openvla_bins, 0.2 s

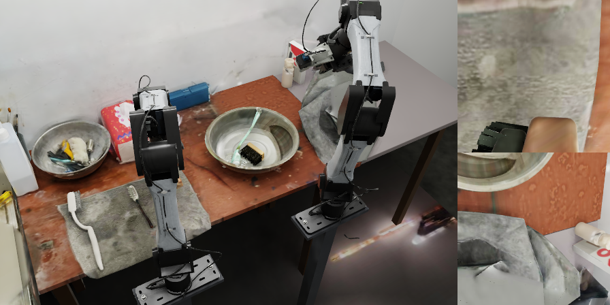R 254 -233 1213, -27 33 91, -37 -90 21, 21. L -173 42 1241, 6 71 70, 90 -34 26, 38. Camera 1007, 0 -70 -71

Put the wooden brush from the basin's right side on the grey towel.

128 128 128 128 128 128 58 115 141 131 127 122 126 95
